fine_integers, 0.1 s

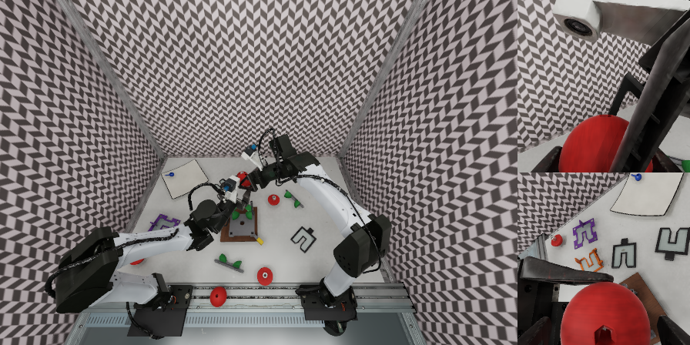R 334 -4 289, 9 83 -56, 82 -38 -44, 81. L 330 6 286, 87 -48 8, -47 -88 -11, 62. Camera -45 -55 799, 63 1 -77, 0 -100 -1
33395,-392,28936,-20048,-9845,-6338,8064,33002,570,28601,18676,-5854,20754,6223

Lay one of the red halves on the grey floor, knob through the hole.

33586,-356,29097,-20137,-9801,-6576,7990,32983,584,28577,18679,-5852,20744,4942
